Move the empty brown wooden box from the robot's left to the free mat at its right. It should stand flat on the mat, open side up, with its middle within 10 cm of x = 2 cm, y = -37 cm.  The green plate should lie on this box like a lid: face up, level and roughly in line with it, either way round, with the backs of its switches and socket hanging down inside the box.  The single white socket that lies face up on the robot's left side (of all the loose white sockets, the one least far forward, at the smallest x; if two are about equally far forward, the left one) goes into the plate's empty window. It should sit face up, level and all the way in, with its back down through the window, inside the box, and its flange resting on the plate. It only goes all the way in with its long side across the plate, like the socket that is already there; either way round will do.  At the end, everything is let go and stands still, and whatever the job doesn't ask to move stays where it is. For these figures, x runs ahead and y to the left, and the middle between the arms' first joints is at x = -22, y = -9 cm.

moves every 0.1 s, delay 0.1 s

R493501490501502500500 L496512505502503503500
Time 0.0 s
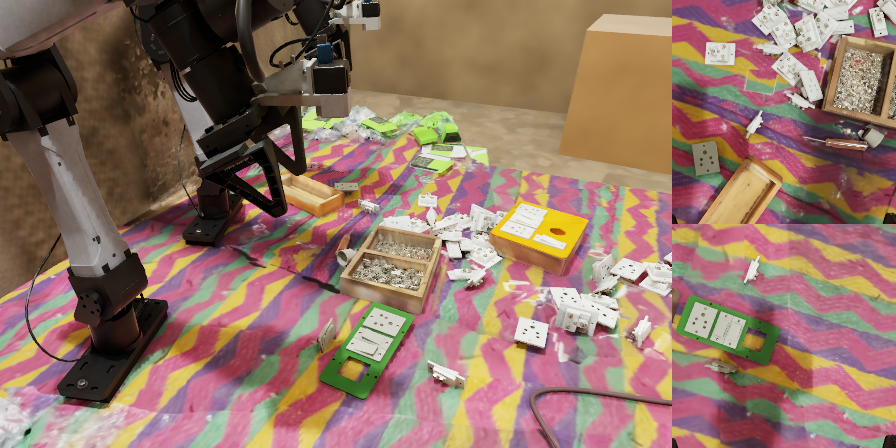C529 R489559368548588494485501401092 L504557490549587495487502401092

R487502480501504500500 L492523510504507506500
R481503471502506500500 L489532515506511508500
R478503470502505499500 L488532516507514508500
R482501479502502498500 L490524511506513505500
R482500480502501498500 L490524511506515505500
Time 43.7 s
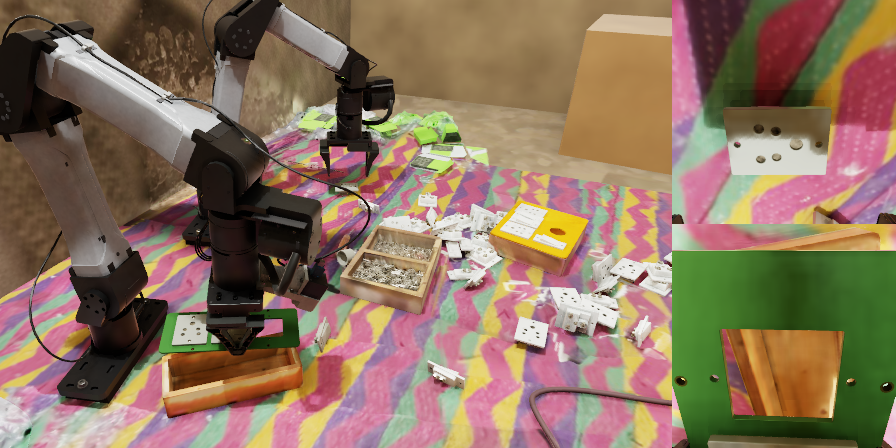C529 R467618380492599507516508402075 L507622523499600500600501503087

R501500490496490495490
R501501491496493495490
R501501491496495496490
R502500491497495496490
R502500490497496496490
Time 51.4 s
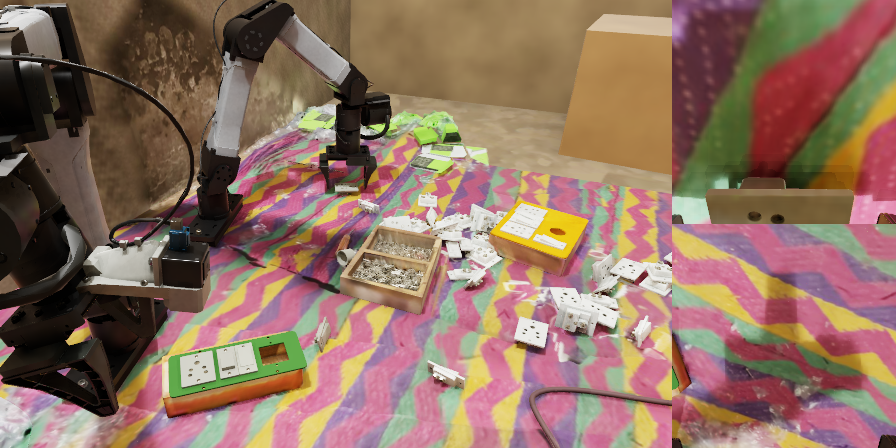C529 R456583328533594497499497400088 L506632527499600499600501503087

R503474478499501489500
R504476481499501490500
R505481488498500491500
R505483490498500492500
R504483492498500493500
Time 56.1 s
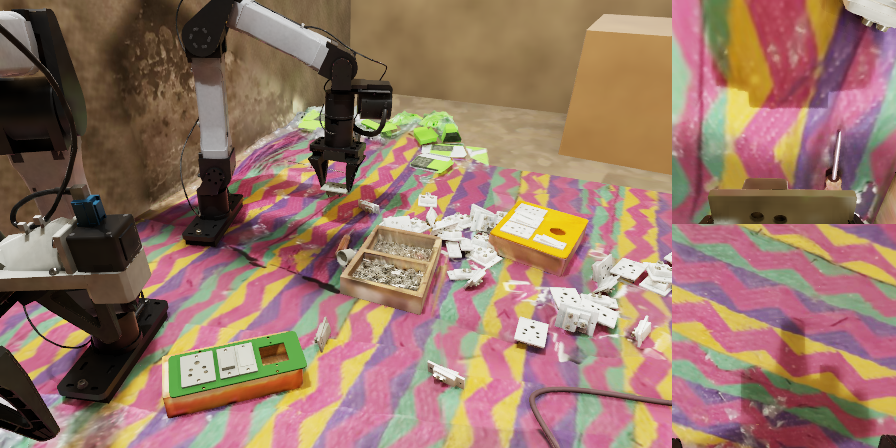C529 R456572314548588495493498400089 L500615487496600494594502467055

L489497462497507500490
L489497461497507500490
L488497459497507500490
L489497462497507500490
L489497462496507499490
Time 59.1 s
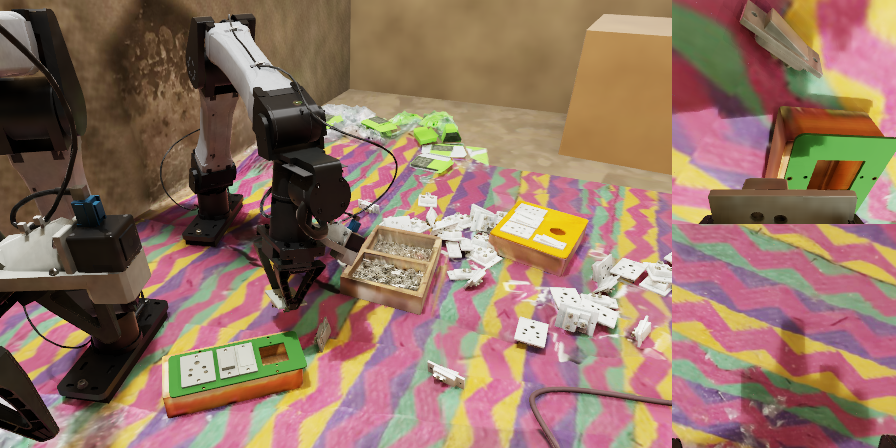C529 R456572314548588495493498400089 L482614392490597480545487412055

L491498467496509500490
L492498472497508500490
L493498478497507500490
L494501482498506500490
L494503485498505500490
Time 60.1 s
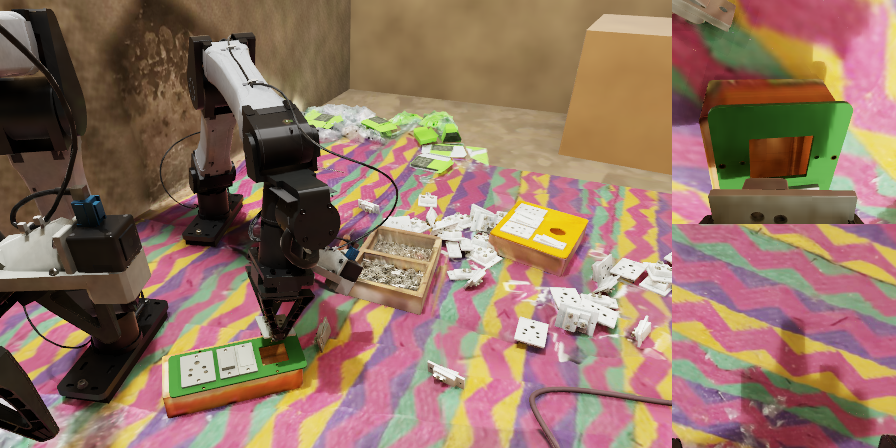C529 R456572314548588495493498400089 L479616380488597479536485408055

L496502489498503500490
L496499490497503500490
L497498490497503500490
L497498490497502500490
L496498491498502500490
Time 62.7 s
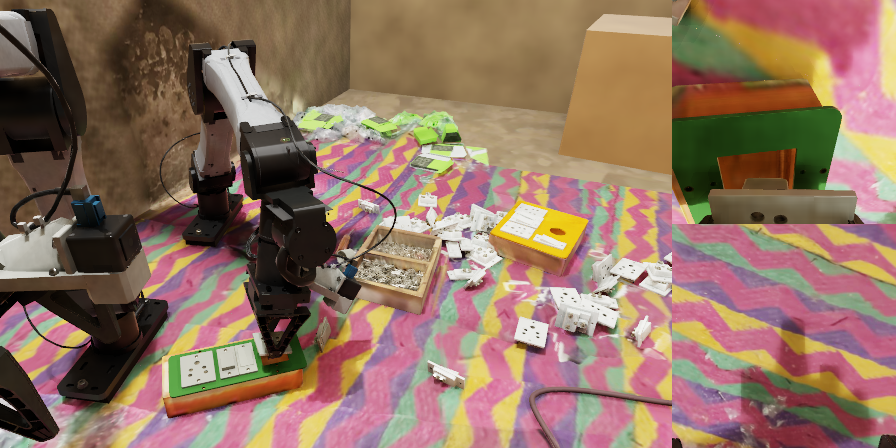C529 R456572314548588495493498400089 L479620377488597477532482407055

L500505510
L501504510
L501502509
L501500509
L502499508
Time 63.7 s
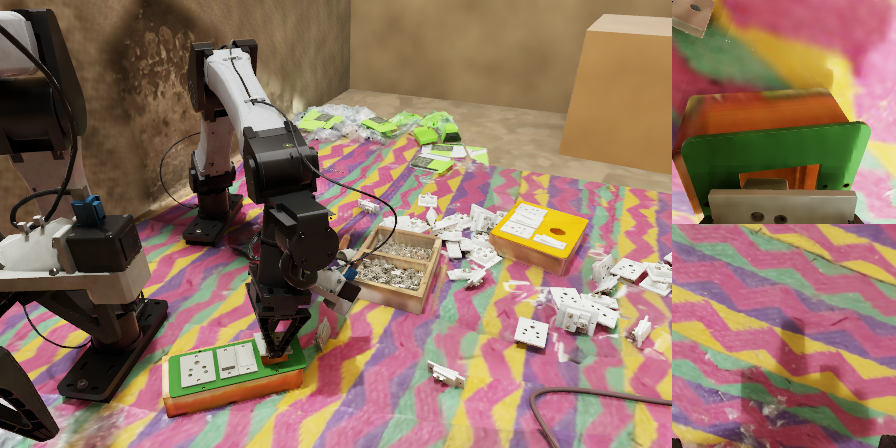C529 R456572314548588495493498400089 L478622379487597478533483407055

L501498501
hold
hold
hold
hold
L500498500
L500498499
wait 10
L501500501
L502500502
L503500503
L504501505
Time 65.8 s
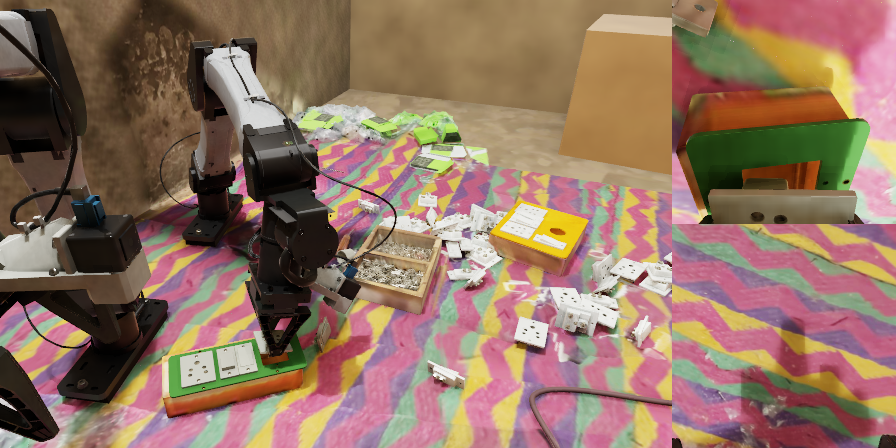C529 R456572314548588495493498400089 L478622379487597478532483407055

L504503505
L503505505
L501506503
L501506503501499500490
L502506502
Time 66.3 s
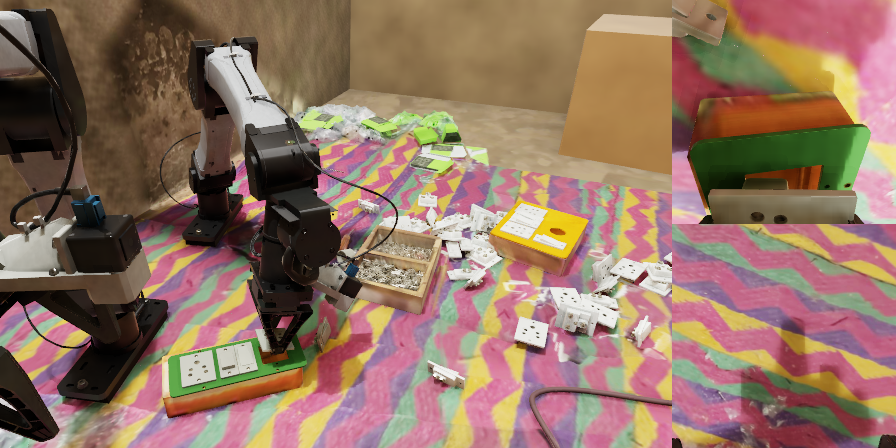C529 R456572314548588495493498400089 L479622380487597478533483407055

L502506502
L502506501
L502506502
L502506501
L502505501
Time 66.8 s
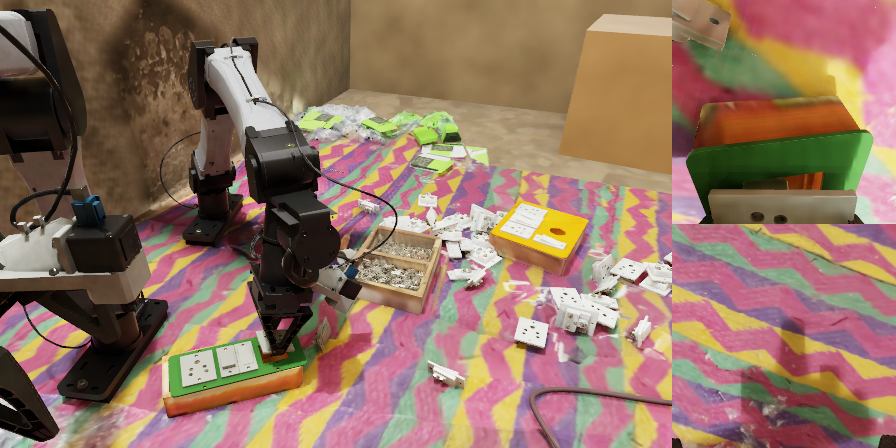C529 R456572314548588495493498400089 L479623381487597478533483407055

L502504501
L502504501
L502504501
L502503501
L502502501
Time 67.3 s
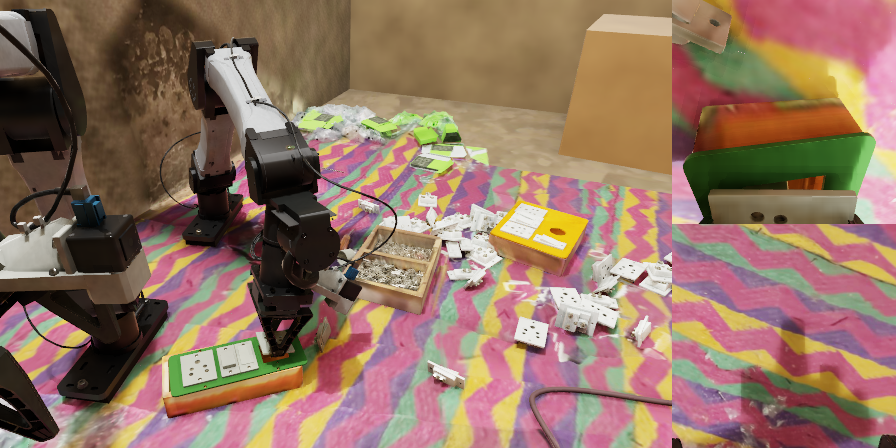C529 R456572314548588495493498400089 L479624381487597478533483407055

L502502501
L501502501
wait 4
L501503501502498500490
L501505501504498499490
L501506501506498498490
L501506499508499497490
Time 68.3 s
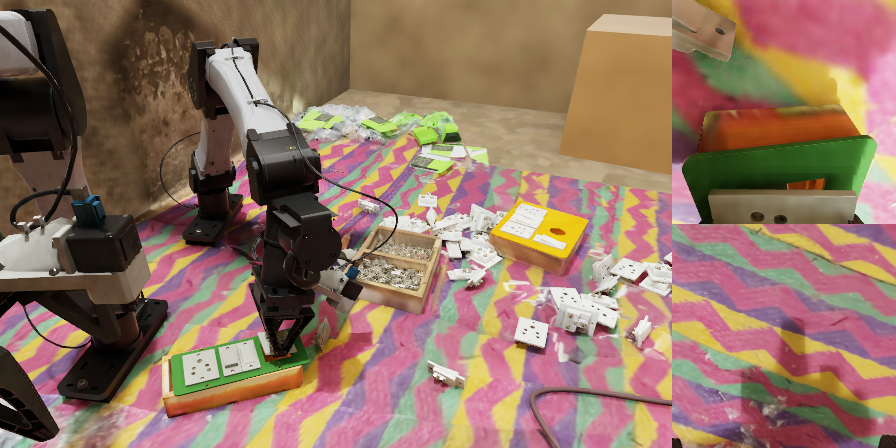C529 R456572314548588495493498400089 L480624381488597479534484407055

L500506495508501496490
L499510492508502495490
L498511493509502495490
L497511493509502495490
L496510492509502495490
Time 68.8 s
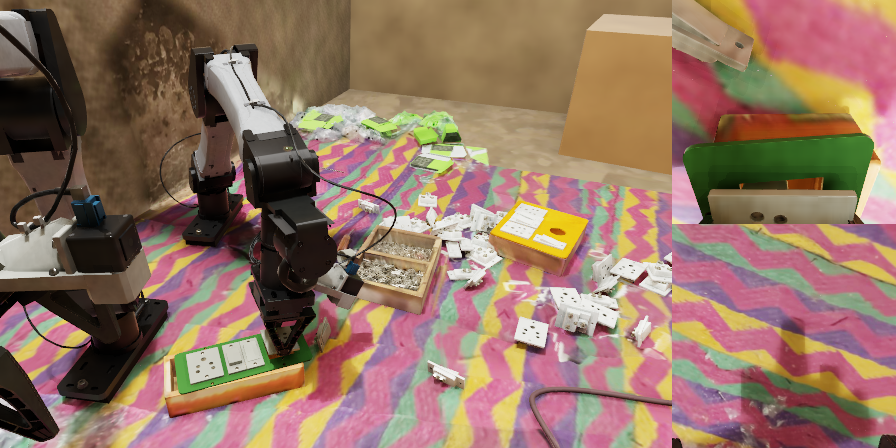C529 R456572314548588495493498400089 L480624382493599489534492406055

L495508492509502495490
L494508492509502495490
L494507491508502495490
L493507491505502497490
L492507491503502498490
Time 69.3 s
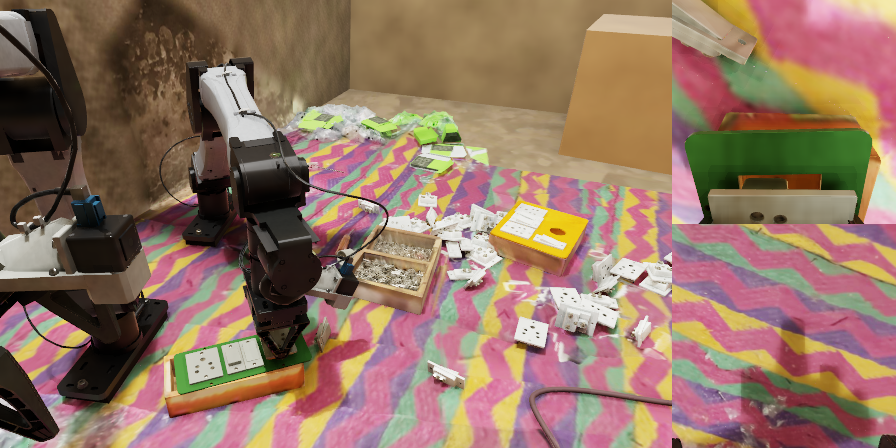C529 R456572314548588495493498400089 L480624381499600499532500405055

L492507493502502500490
L492508494502502500490
L492509494502502501490
L492509494502502501490
L492509494502502501490
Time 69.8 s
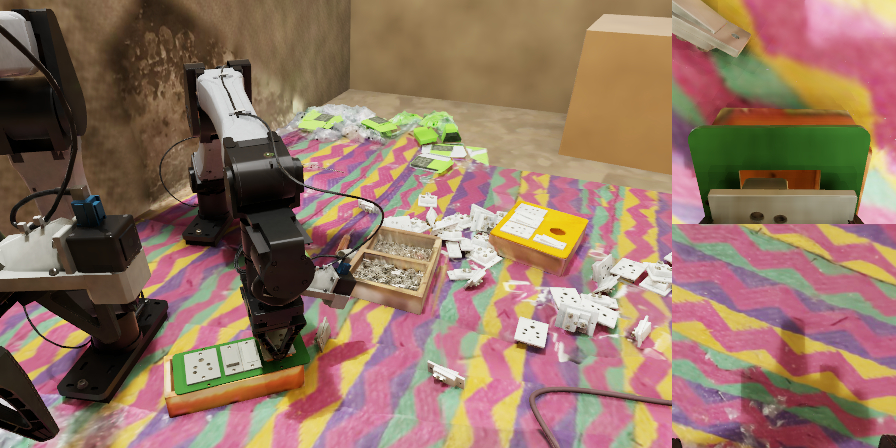C529 R456572314548588495493498400089 L479623380500600500532500405055

L493509495502502501490
L493509495502502501490
L494508496
L496504498
L498501499
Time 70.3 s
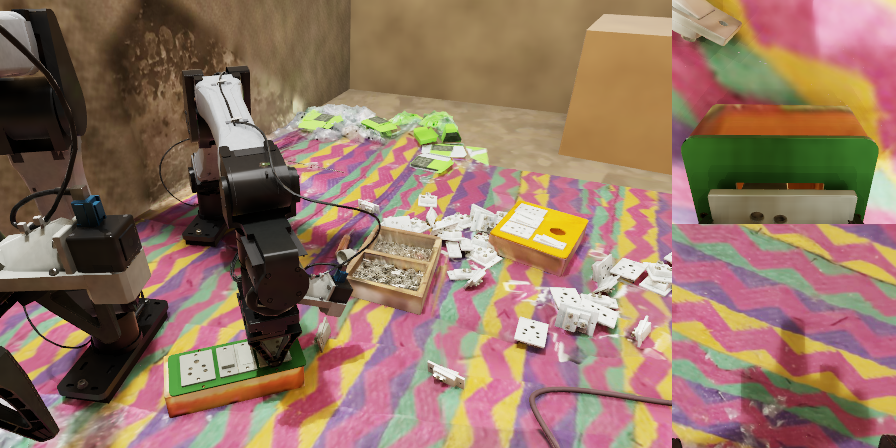C529 R456572314548588495493498400089 L478625379500600502531502405055

hold
hold
L499500499500500501516
L499500499500500501516
L499500500500500500511
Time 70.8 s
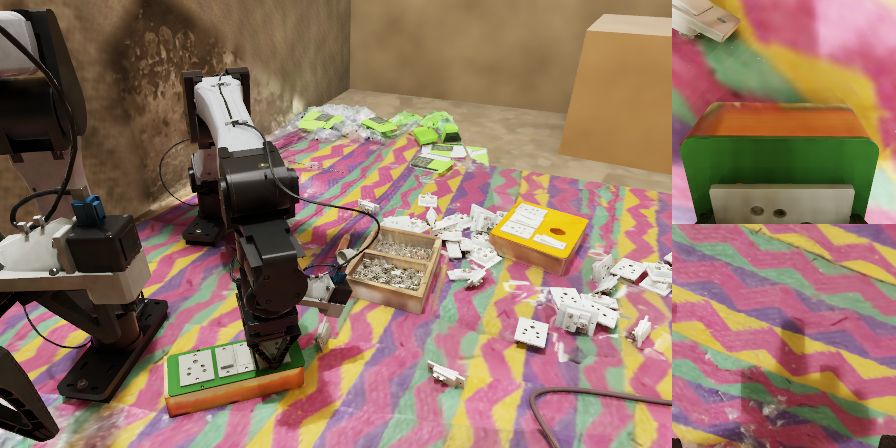C529 R456572314548588495493498400089 L478625379500600502530502405064

hold
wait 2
L500496501
L500491501
L500484500
L500478497
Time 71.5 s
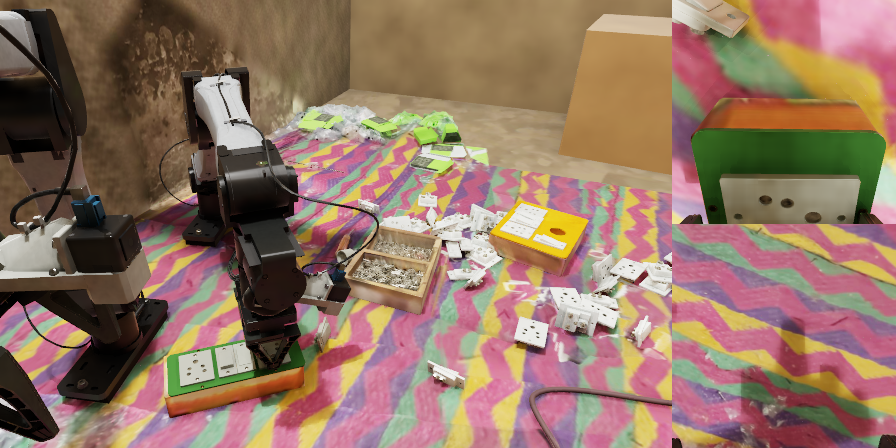C529 R456572314548588495493498400089 L477624380499600503530503405070

L497475495
L493473494498500500500
L492474493497500499500
L492477493497500499500
L495486496
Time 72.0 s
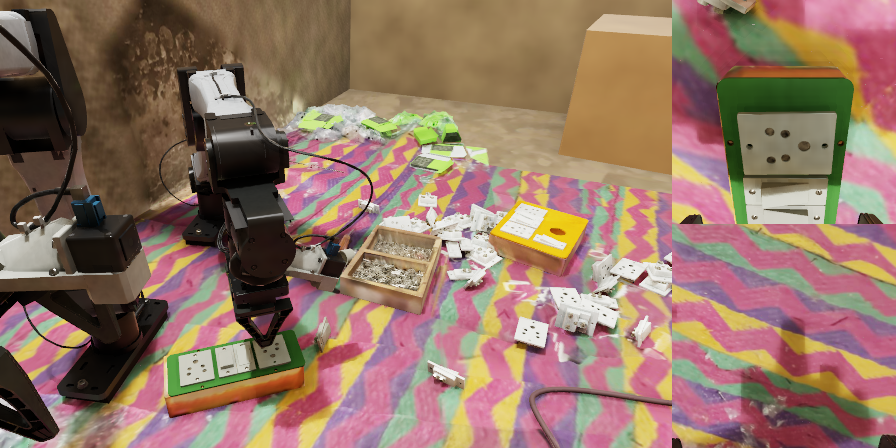C529 R456572314548588495493498400089 L475613379500600502530502405070

L498493497
L500499499
hold
hold
hold
hold
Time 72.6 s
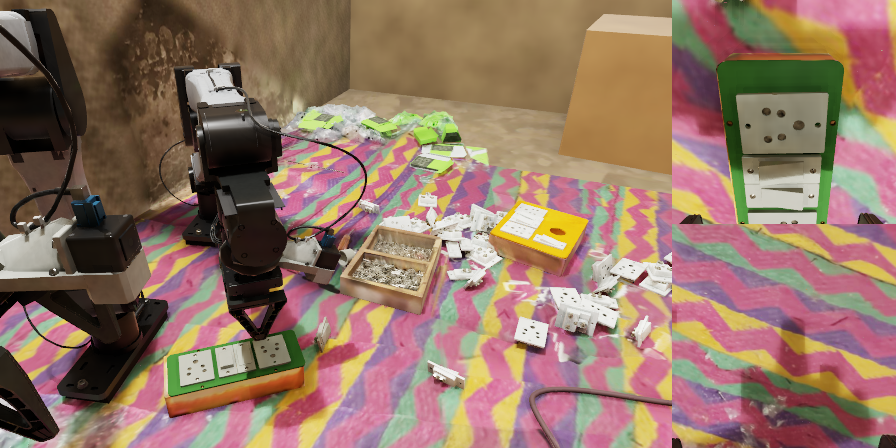C529 R456572314548588495493498400089 L474611378500600501530500405070

hold
hold
hold
hold
hold
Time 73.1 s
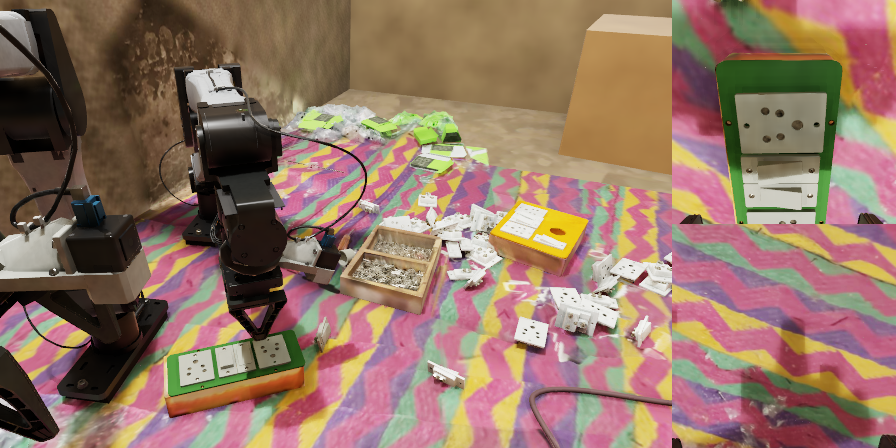C529 R456572314548588495493498400089 L474611378500600501530500405070

hold
hold
hold
hold
hold
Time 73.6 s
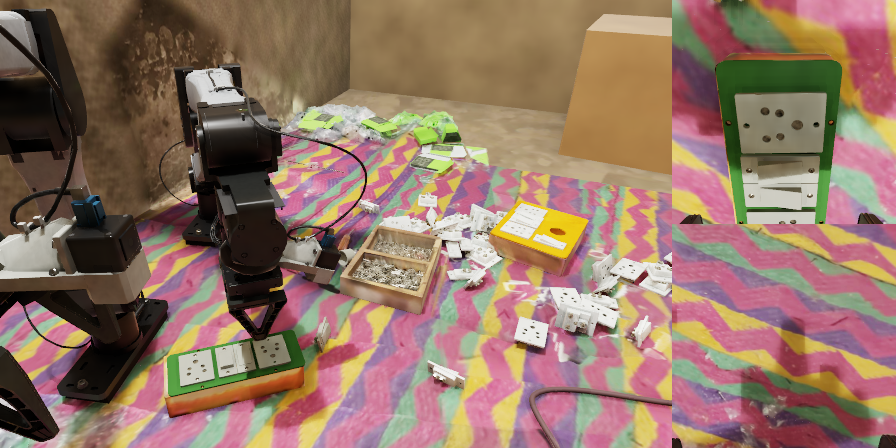C529 R456572314548588495493498400089 L474611378500600500530500405070

hold
hold
hold
hold
hold
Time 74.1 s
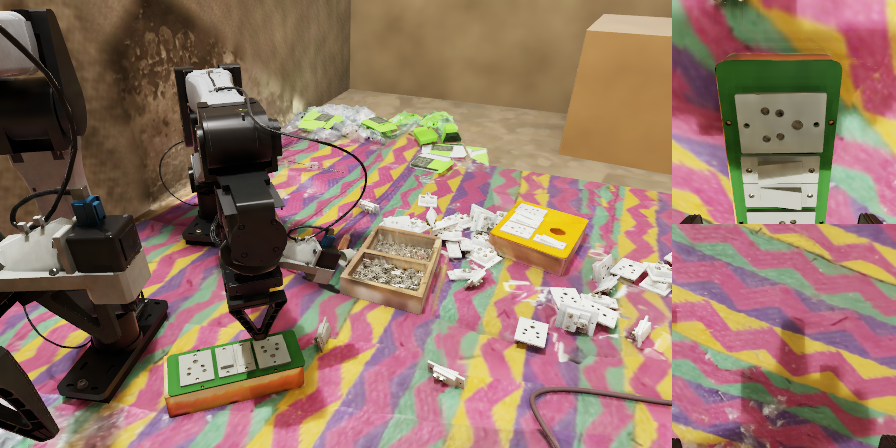C529 R456572314548588495493498400089 L474611378500600500530500405070

done
